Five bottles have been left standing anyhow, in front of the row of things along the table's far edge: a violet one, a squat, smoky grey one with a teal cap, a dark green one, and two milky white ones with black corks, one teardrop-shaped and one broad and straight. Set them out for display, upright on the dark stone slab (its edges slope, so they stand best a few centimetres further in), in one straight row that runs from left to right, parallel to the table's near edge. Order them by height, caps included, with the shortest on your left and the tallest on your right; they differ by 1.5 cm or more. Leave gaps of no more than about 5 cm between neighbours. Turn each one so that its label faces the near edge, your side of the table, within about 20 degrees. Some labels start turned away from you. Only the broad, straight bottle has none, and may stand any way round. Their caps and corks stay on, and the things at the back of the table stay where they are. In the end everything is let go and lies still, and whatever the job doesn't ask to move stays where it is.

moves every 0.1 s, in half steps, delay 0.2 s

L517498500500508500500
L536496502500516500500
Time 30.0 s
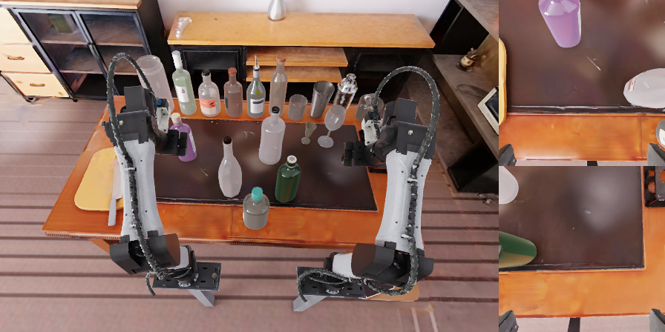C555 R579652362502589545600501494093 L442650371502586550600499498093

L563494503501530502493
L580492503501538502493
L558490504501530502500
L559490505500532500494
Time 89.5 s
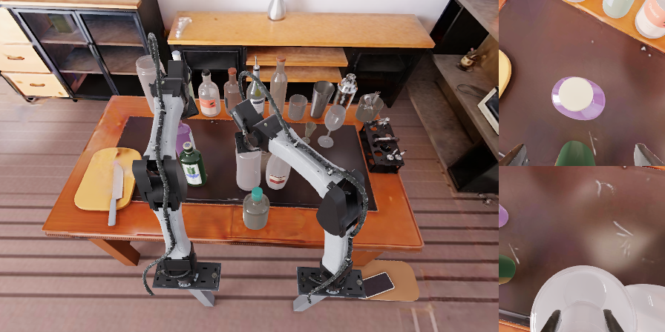C555 R500673392488582555598502519030 L438665418475584548589500547076

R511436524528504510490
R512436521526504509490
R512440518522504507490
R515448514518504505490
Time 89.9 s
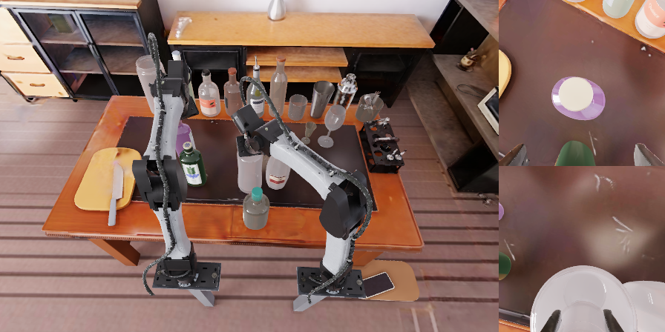C555 R500674392487582556598502519030 L438664418475584548589500547076

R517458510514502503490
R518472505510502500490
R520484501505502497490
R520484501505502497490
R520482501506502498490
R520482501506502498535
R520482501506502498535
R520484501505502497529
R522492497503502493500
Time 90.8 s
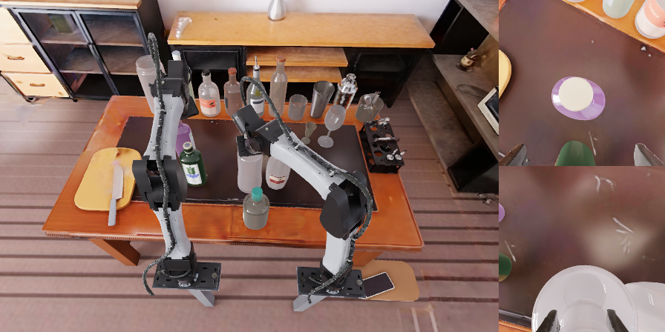C555 R500673392486581557598503519063 L438664418475584548589500547076

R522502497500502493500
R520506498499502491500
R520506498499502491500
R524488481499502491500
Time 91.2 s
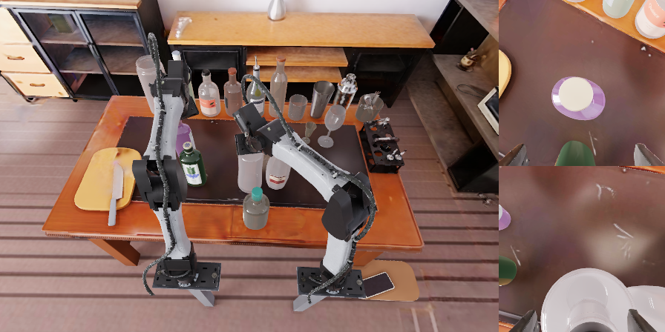C555 R500671392485580558598504520064 L438664418475584548589500547076

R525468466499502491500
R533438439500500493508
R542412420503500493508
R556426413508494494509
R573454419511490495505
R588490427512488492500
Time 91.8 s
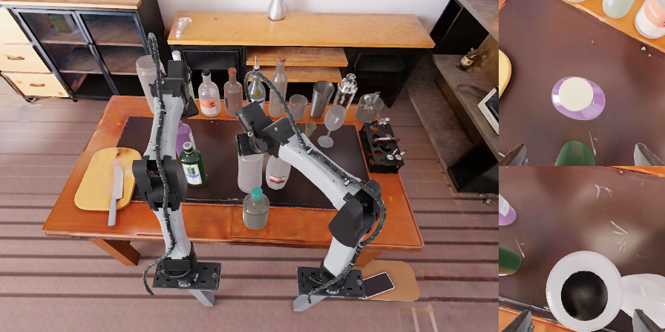C555 R502662385483578560597504522072 L438664418475584548589500547076

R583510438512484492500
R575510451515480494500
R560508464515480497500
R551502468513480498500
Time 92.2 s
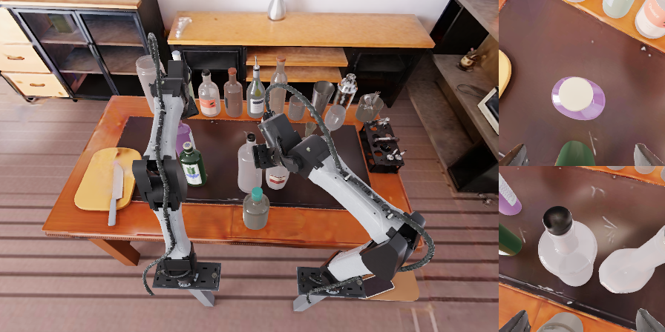C555 R515657372479574564596503528076 L438664418475584548589500547076

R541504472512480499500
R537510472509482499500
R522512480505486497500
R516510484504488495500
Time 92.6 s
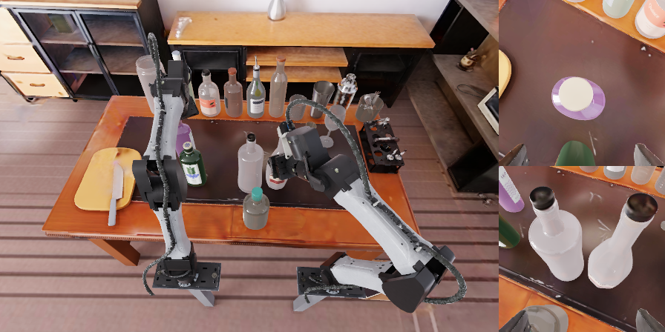C555 R525656365471567569593503537076 L438664418475584548588500547076

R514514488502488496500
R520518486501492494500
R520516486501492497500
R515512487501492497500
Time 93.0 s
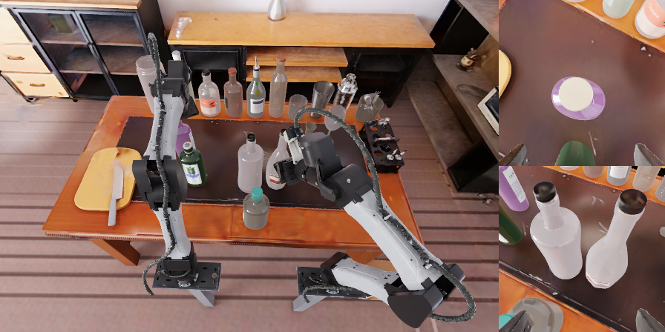C555 R528655363468564570591502540076 L438664418475584548588500547076

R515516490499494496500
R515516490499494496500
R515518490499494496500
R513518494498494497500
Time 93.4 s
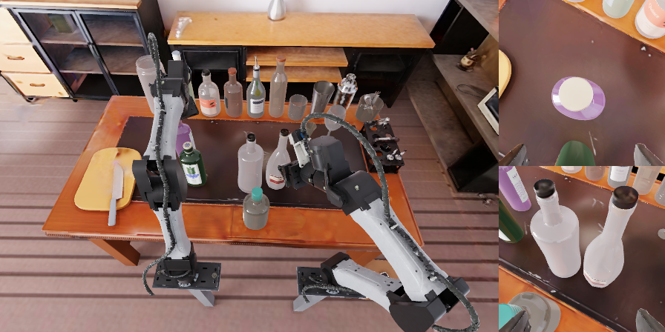C555 R530654361465562570590502543076 L438664418475584548588500547076

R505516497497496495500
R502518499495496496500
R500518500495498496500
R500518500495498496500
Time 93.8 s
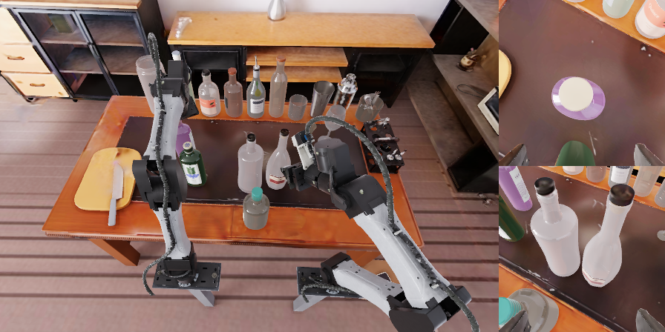C555 R532654360464561571589501545076 L438664418475584548588500547076

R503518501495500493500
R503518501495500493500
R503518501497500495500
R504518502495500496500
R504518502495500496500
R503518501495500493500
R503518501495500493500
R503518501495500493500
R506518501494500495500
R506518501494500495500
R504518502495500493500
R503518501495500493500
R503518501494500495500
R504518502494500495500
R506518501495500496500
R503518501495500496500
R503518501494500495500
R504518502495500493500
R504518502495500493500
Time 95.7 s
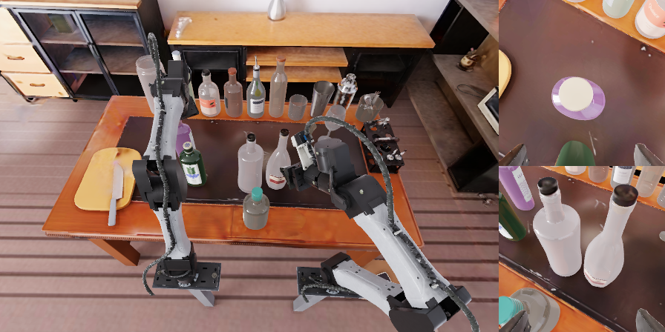C555 R531654360463561570589501546076 L438664418475584549589500547076

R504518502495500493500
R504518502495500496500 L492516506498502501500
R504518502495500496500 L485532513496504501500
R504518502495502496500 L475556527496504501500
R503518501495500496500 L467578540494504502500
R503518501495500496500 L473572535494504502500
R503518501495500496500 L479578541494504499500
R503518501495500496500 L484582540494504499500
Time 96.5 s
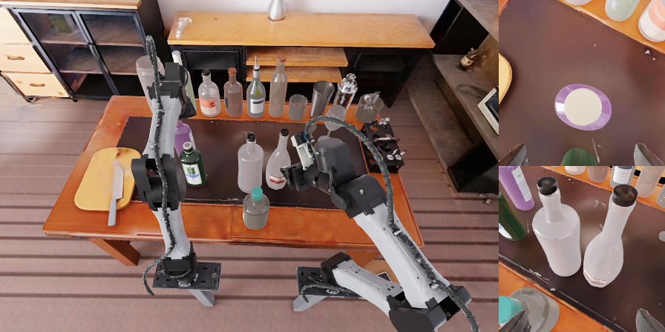C555 R531654360463561570589501546076 L435668420474583549589500546076

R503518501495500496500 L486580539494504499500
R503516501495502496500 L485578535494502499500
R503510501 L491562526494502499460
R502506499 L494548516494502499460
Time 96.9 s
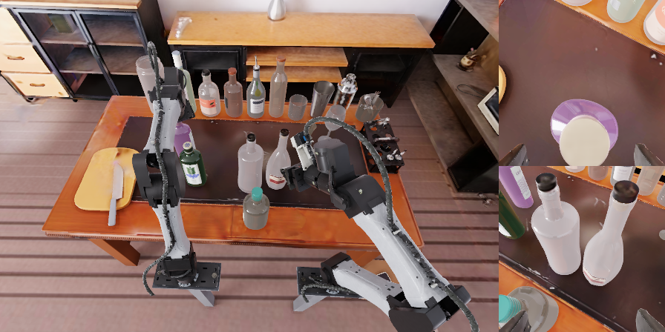C555 R531656360464562570589501546076 L433676425475583549589500545076

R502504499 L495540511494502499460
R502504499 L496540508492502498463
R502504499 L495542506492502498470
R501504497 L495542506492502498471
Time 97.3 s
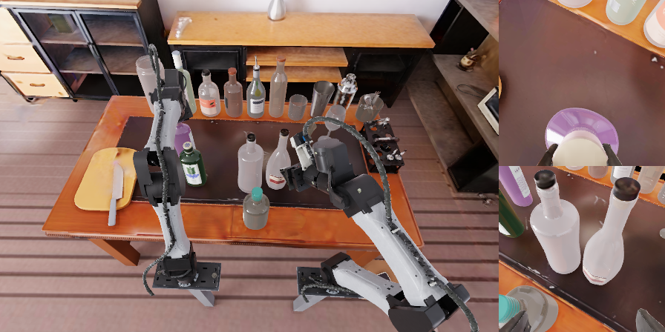C555 R531656360464562569589501546076 L432677427475583550589500545031

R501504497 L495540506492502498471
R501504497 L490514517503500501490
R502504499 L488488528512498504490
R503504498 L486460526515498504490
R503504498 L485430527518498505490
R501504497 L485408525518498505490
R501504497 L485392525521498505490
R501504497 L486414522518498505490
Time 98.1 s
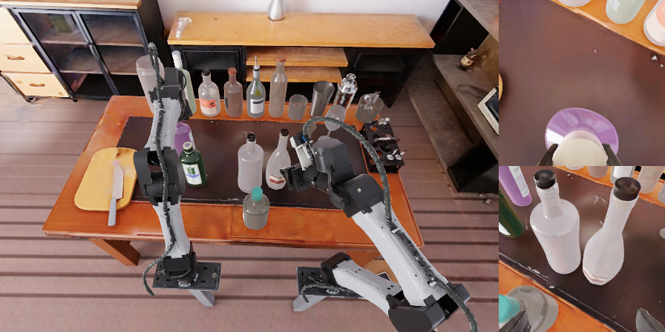C555 R531656360464562569589501546076 L432673427475583550589500545031

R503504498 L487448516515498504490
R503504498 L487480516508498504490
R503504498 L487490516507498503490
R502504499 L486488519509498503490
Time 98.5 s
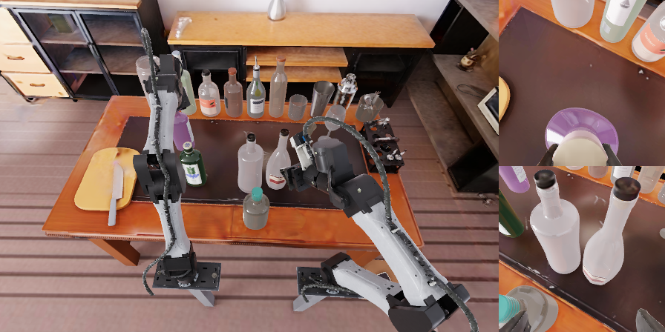C555 R531656360464562569589501546076 L432664428475580554589498545031

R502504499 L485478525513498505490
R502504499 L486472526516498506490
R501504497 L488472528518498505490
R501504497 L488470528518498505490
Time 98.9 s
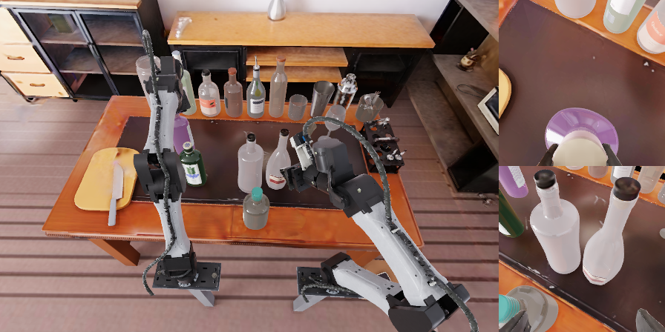C555 R531656360464563569589501546076 L432666426475582551589500545031

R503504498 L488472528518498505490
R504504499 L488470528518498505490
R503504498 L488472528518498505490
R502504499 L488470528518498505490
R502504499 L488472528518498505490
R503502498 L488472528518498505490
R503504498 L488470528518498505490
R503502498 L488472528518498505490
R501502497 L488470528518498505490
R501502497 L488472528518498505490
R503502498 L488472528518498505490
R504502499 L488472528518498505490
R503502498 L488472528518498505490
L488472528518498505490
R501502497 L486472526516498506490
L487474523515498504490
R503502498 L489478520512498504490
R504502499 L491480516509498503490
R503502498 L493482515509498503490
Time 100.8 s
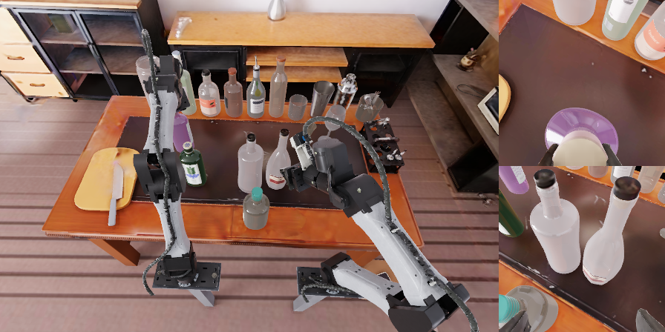C555 R531656360464563569589501546076 L431665428474581553589499545031

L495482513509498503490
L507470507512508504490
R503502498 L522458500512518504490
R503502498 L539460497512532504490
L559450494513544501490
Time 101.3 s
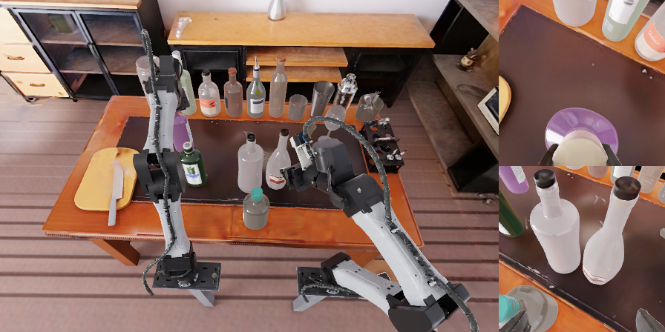C555 R531656360464563569589501546076 L431666428474581553590500543031

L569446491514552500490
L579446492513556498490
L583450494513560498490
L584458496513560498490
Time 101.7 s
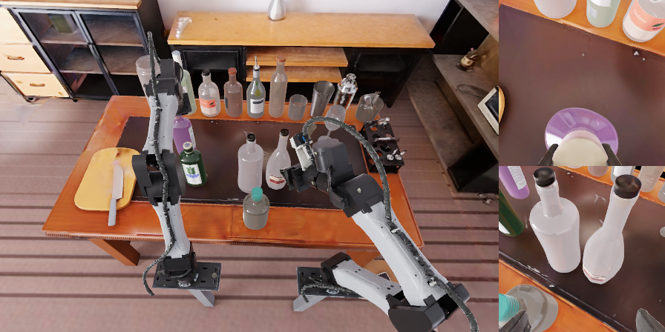C555 R532657360464563569589501546076 L436667426483582554596501528031

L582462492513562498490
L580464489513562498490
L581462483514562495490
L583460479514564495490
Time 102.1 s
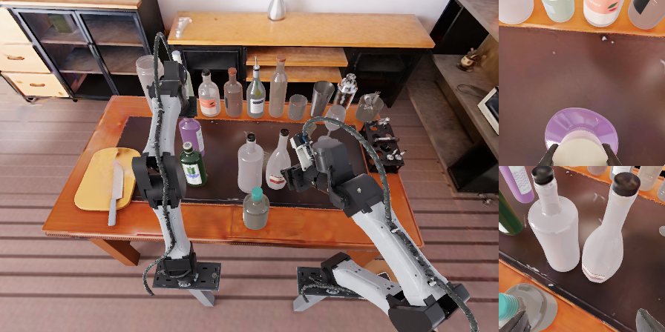C555 R532657360465563569589501545076 L447668424500584555600501499031

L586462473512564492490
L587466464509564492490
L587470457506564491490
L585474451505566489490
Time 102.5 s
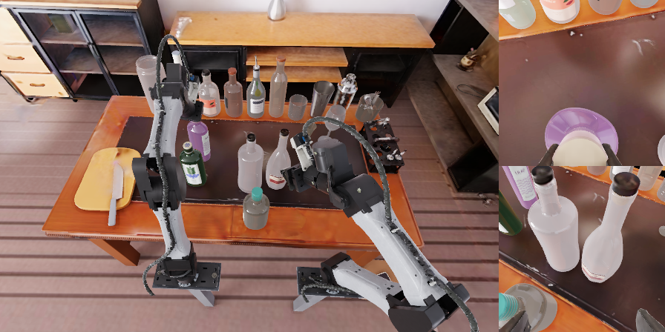C555 R532657360465563569589501545076 L454669422512584553597501476031

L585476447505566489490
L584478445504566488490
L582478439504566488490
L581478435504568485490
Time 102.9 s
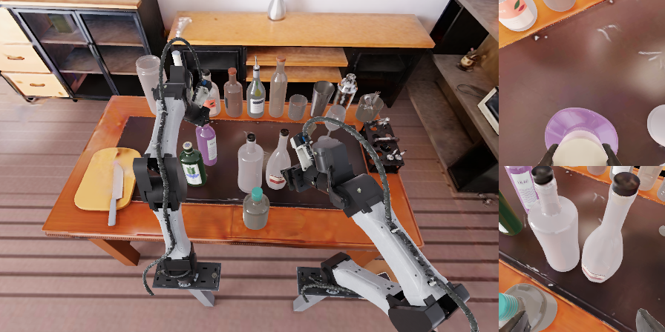C555 R532657360465563569589501545076 L462670417526584547587500451031

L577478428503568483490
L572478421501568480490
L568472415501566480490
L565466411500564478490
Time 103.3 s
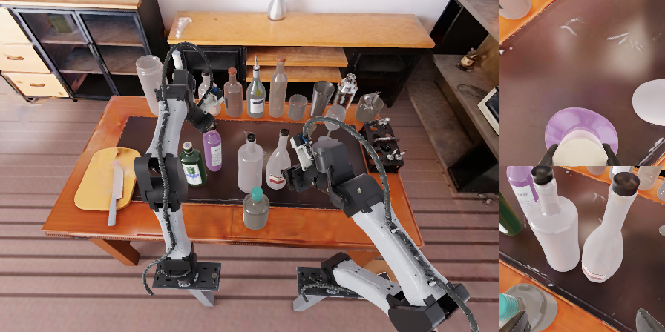C555 R532657360465563569589501545076 L469672411539585536568499427031

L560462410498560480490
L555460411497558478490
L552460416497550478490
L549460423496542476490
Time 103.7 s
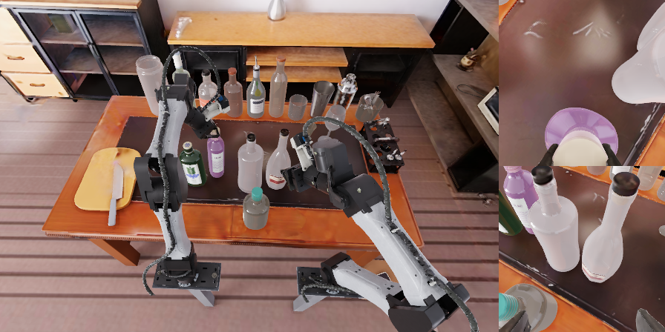C555 R532657360465563569589501545076 L472673402547585523548498412031

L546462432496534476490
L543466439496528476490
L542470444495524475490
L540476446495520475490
